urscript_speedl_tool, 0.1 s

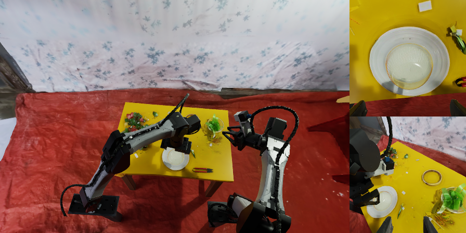R 232 714 402, -69 43 58, 70 19 68, 36. L 19 871 386, -2 100 -1, 97 2 -22, 92. Camera 967, 1 83 55, 100 -2 0

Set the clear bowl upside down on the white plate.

halt
